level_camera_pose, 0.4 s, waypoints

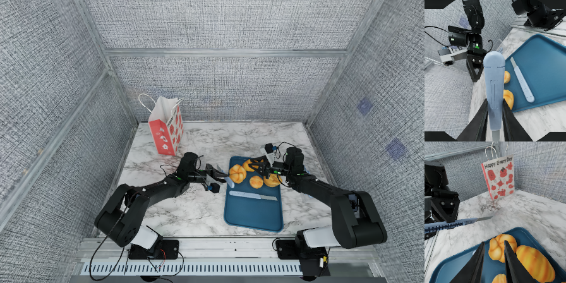R 182 715 458, -88 26 40, 46 24 85, 31. L 53 719 382, 96 28 9, -17 77 -62, 23. Camera 876, 0 77 63, 100 0 0
R546679365412526540546524585031 L513680346596528509483577438023

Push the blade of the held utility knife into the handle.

R525672371400501502502501600030 L509671354600500498500600498000
